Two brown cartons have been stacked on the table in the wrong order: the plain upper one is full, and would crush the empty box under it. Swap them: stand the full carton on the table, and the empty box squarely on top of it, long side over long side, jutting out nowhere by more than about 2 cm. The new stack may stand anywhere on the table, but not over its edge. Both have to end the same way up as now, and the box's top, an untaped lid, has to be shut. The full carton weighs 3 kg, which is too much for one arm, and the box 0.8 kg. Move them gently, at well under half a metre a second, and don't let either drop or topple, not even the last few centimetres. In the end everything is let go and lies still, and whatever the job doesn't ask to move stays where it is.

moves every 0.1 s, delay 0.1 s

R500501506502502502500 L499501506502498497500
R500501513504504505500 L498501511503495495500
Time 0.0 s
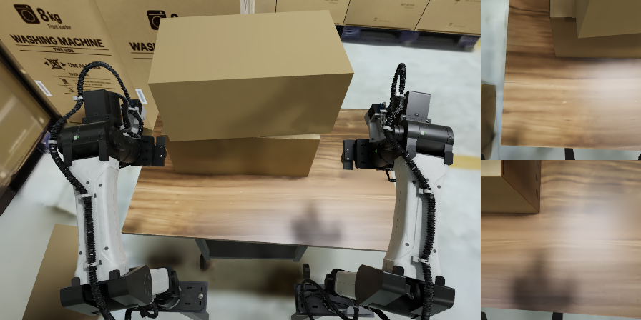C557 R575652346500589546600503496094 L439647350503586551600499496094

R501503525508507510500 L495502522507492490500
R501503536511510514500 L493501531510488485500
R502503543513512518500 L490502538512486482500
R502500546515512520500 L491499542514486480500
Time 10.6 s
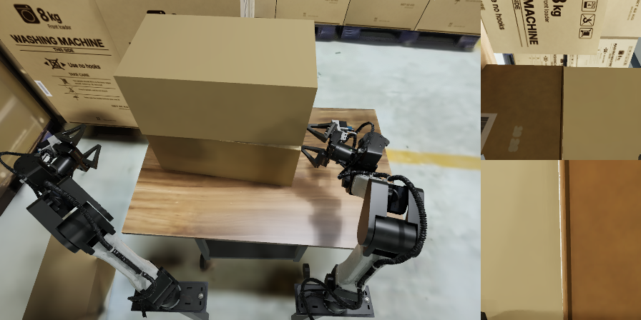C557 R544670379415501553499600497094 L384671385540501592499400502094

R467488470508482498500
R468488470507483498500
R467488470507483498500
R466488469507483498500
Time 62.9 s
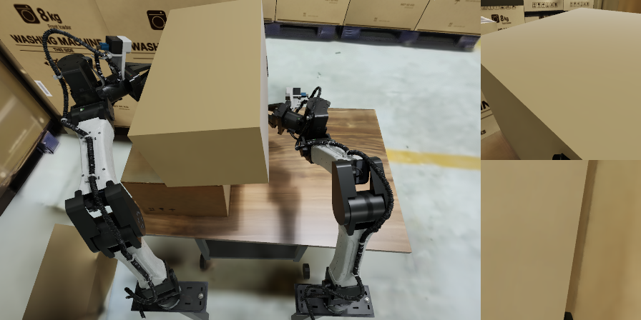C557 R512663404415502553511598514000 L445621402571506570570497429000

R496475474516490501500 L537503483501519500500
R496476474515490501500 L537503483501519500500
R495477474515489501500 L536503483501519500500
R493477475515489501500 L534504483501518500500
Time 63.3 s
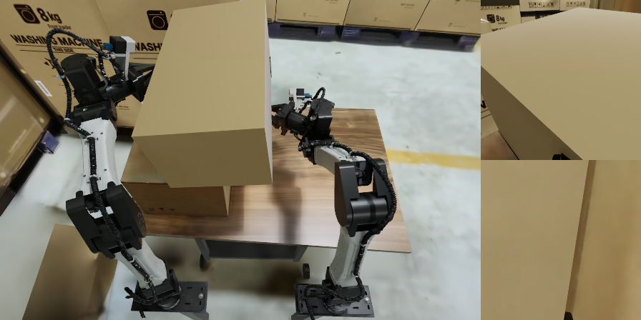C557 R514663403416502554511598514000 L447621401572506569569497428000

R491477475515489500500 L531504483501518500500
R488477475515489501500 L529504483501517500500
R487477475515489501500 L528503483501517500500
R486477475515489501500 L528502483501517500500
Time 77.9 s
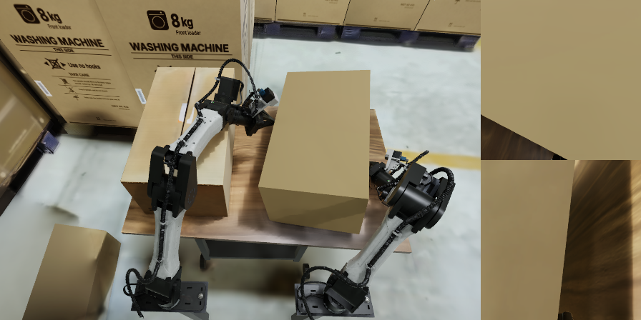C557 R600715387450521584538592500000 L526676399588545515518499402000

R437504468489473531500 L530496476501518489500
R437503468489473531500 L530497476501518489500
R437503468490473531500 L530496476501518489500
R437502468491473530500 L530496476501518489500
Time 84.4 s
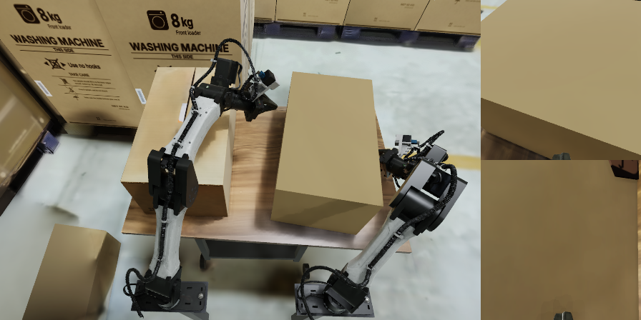C557 R607704390440529575543590499000 L525660402588543518518504402000

R521431493505501495500 L471475502496494491500
R516430492506501494500 L474469499499495490500
R513440492506502494500 L484467496502497491500
R513436491507502493500 L482463495505497490500
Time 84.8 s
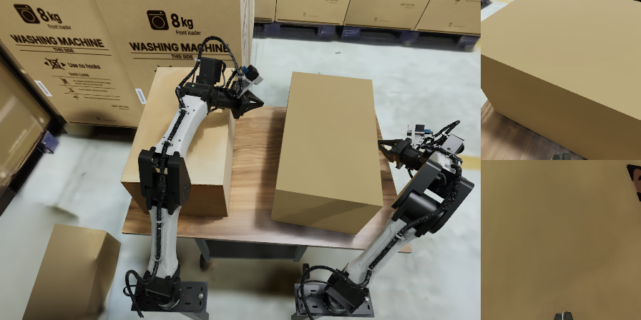C557 R611692390439527574542591501000 L515659405588541522526496403000

R513432491507502492500 L479463494506496489500
R514424491509502491500 L472464494506495488500
R513434490508503491500 L478467497507496490500
R509435487508503491500 L480467495508497490500
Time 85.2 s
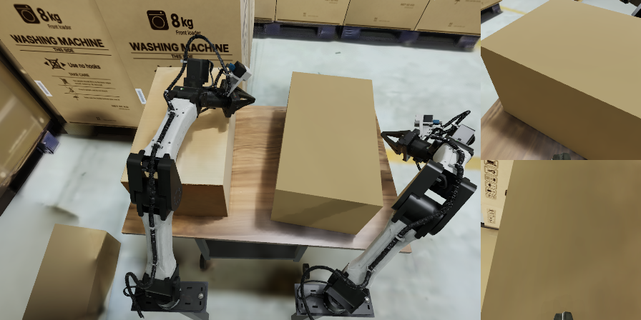C557 R612680391439526575543590504000 L508655405589535528531495405000

R508439487507503491500 L483470492508498490500
R508439487508503491500 L482473489507498490500
R508442487508503491500 L483472491507498491500
R507445486508503492500 L485472492508499493500
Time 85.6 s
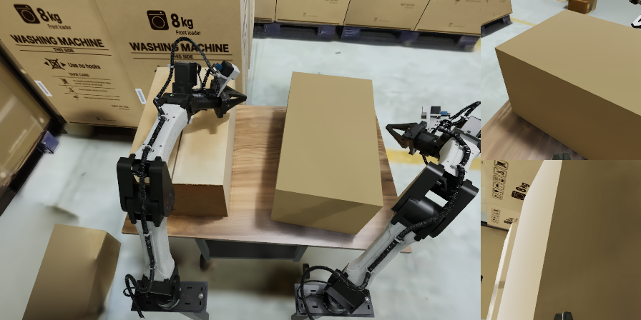C557 R611672390439525575545589506000 L502652404590529532535494407000

R508449487507503492500 L489474491507500494500
R508452487507503492500 L491478489506500494500
R508454487507503491500 L492480489506500495500
R507456487507503491500 L492481489506500495500
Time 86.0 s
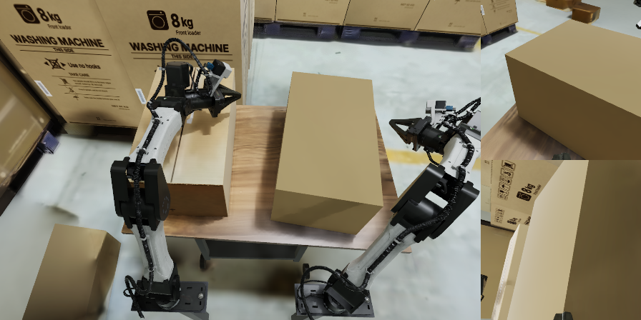C557 R611666389439524575545589508000 L499650403591525534537495407000

R507456487507503491500 L492480491506500496500
R507455487507503491500 L492481490506500496500
R507455487507503491500 L493481490505500496500
R507459487507504491500 L495483490505500496500
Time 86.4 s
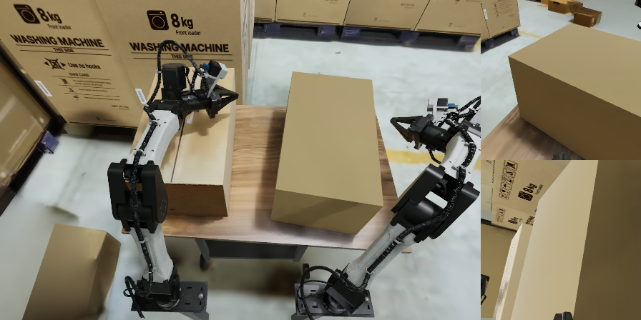C557 R611663389438524575545589509000 L497649403591522536538495407000

R507463487506504492500 L497483491505500497500
R507465487506504492500 L498484492505501497500
R508468488506504493500 L498484492505501498500
R508470488505504493500 L498484492504501498500
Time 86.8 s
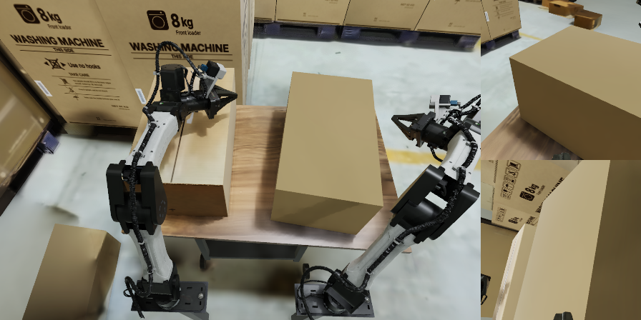C557 R611661388439524575547588510000 L496649402591521536538495408000

R508471488505504493500 L498486493504500498500
R507473490505503494500 L499490496503500499500
R504481494503502495500 L499497499
R501491499501501497500 L500502501
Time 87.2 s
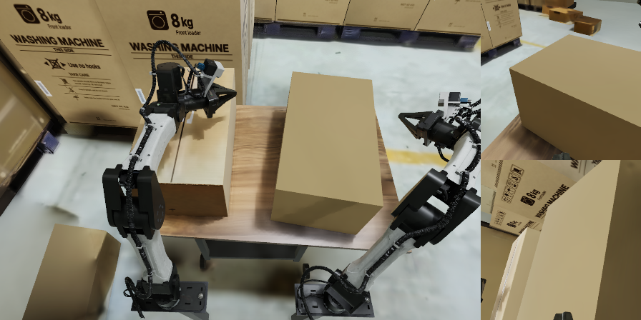C557 R613654386442523578550585512000 L496644400591518536537499407000

L500503502
R500503501 L500503502
R500503501 L500503502
R500503501 L500503502
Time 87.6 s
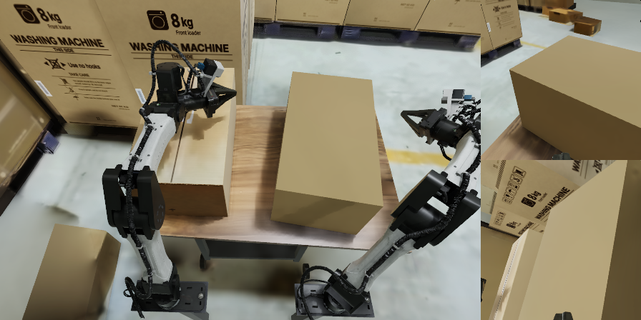C557 R613653385442523578551585513000 L496644400591518536537499407000

R501502501 L500503502
R501502501 L500503502
R501502501 L500503502
R500502501 L500503502
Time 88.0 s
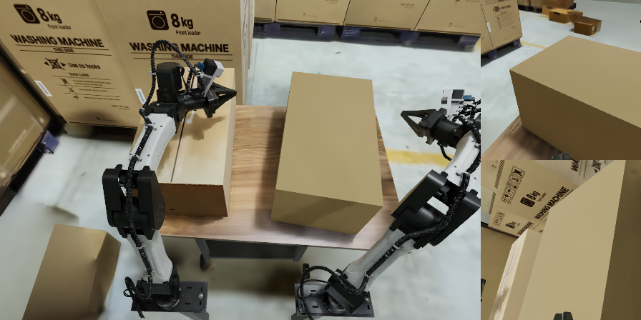C557 R613653385443524578552585512000 L496644400591518536537499407000

R501502501 L500503501
L500503501
L500503501
L500503501
L500503501
L500502501
L500503501
L500503501
L500502501
R490502506501497498500 L490503506499499500500
R480503512502495495500 L480503510499497500500
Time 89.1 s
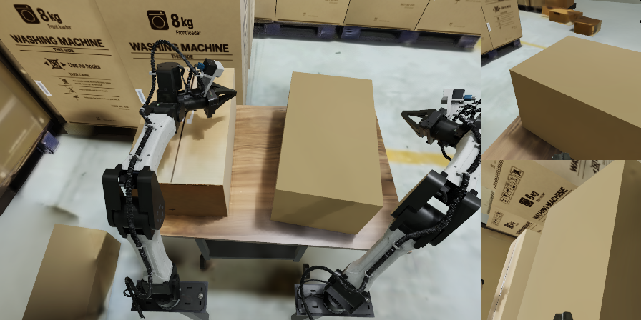C557 R613653385443524579552584512000 L496644400591518537537499407000

R470504518504492492500 L468503514499495500500
R461504523505490489500 L463501514500495500500
R458505524507489488500 L462498512501496499500
R472504516506493490500 L476497506
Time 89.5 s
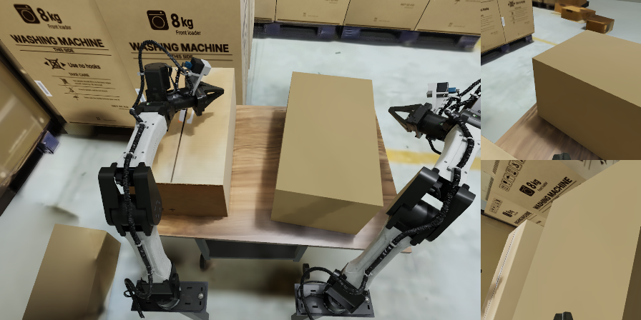C557 R603653391438526574556581519000 L485646405588519544545497411000

R474504514506494490500 L477497505501500499500
R471505514506494490500 L475497505501500499500
R463504516508492488500 L468497506502499499500
R468501512507493490500 L474498504
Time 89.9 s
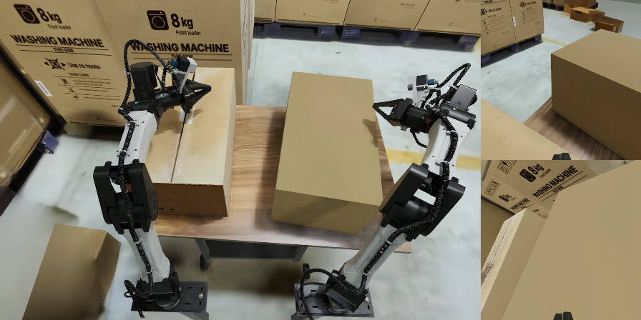C557 R594655396434528570561575527000 L475646409586518548549497413000

R467497511508493490500 L473499503501499499500
R467496510509493489500 L473499502501499499500
R461496511510492488500 L467498503501498499500
R469496508509494491500 L474498502
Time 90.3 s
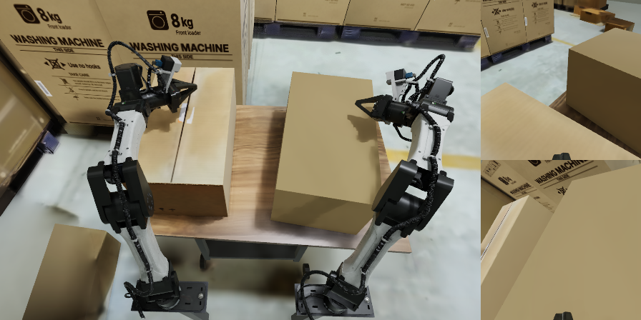C557 R583656400431531565564568536000 L464647411583518553554497416000

R466496507509494491500 L473499501501499499500
R466496507510494491500 L474500500501500499500
R460496509511493489500 L467500500501499499500
R468495507510494491500 L474499500
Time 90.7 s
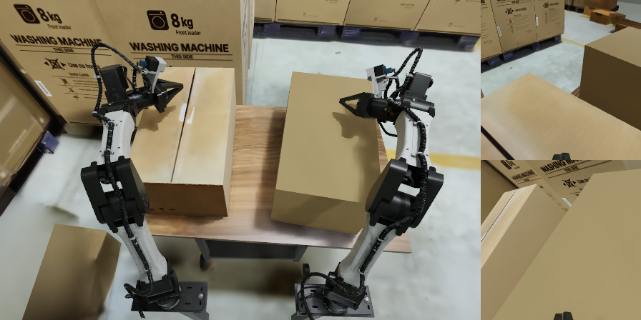C557 R572657403428532561565561545000 L454647413580517557558498419000

R467495506510494491500 L474501498501499499500
R467496505511494491500 L474501497501499498500
R461496505511493490500 L468503497501499498500
R468495504510495492500 L474502498
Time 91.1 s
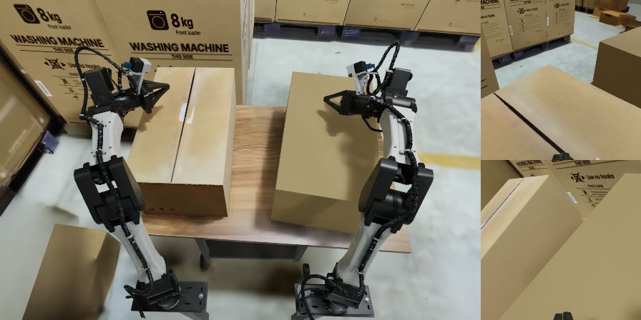C557 R561657406425534557565553554000 L443648413577517561562497422000

R466495503510494492500 L472503498501499499500
R466496503511495492500 L473503496502499499500
R460496503512494491500 L468503495502498499500
R468496502510495493500 L475502496
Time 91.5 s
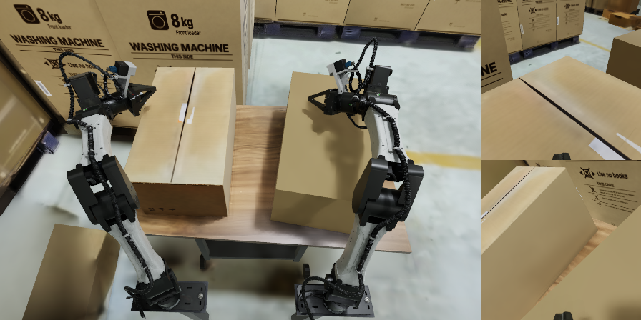C557 R549658407423536553564546562000 L432650413574516565566497425000

R467495501510495493500 L474505496502499499500
R468496501511496493500 L474506495502500499500
R461497501512495492500 L469506494503499499500
R469497500510496493500 L475504495503500499500
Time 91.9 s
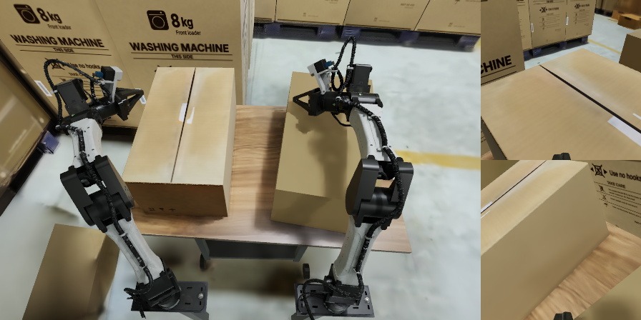C557 R538659407422537550562538569000 L422652412571516569570496429000

R467497499510495493500 L475507494503499499500
R467499500510496492500 L476509494504500499500
R462500500511495491500 L472513494504499500500
R469499500510496493500 L478514495503500500500
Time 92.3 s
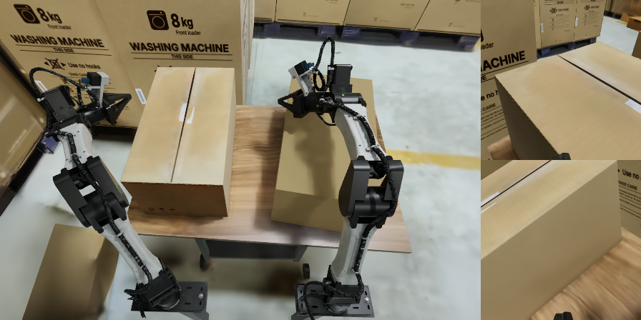C557 R526660407421540546559530575000 L412655411567514572574496432000

R469502500509496493500 L481522495503500499500
R470506502509497492500 L486528495503501499500
R464510501509497490500 L485534494503501499500
R470508502507498492500 L488526495
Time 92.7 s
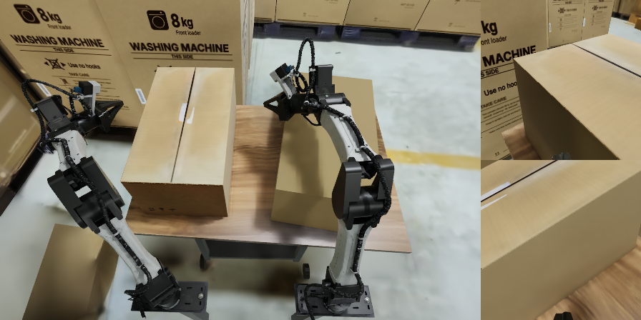C557 R515662405421544543556522580000 L405661409565514575576496435000

R471515502506497491500 L495529496503501500500
R474522504505498489500 L505532497504502501500
R470529505504498486500 L510539497503503501500
R472539503500498483500 L513541497503503500500
